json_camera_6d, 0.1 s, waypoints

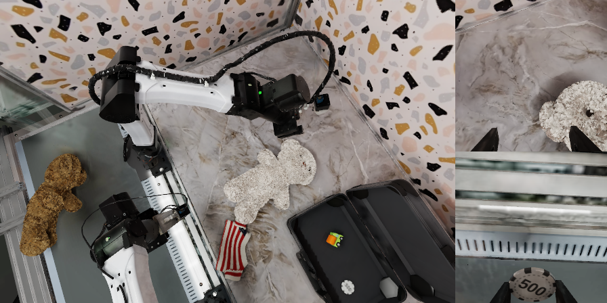R -211 232 646, -1 24 97, 50 84 -21, 39. L 206 -86 620, 70 12 71, 8 97 -25, 60. Camera 750, 0 -25 -97
{"right": {"position": [-0.211, 0.232, 0.646], "rotation": [0.868, -0.480, 0.125, 0.496, 0.843, -0.209], "gripper": 0.039}, "left": {"position": [0.206, -0.086, 0.620], "rotation": [0.713, -0.228, -0.663, 0.080, 0.966, -0.247], "gripper": 0.060}}

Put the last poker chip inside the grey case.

{"right": {"position": [-0.189, 0.227, 0.640], "rotation": [0.867, -0.481, 0.128, 0.498, 0.842, -0.207], "gripper": 0.035}, "left": {"position": [0.206, -0.087, 0.621], "rotation": [0.714, -0.227, -0.663, 0.077, 0.966, -0.248], "gripper": 0.060}}
